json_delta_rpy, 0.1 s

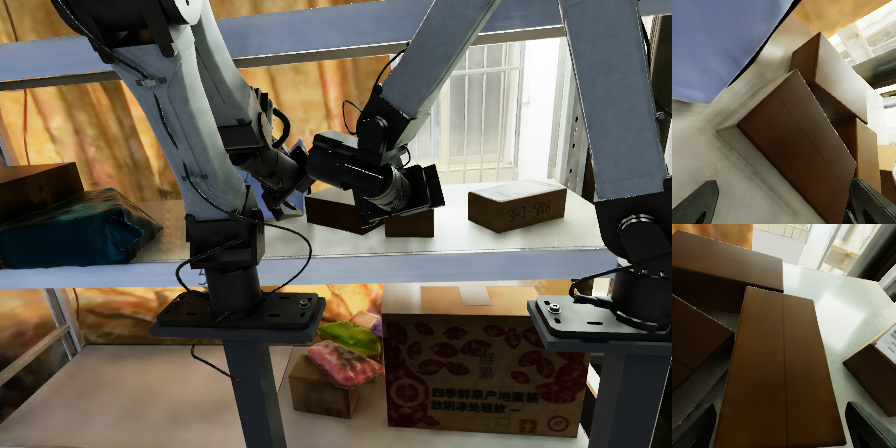R 259 21 61, 86 -20 -47, -8 -96 27, 92. L 296 189 72, 71 -37 -60, 14 -76 64, 92. Camera -414 5 278, 92 20 -34, 17 -98 -9

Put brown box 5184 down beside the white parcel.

{"right": {"position": {"x": 0.1, "y": -2.2, "z": -2.1}, "rotation": {"roll": 2.3, "pitch": 0.0, "yaw": 0.2}}}
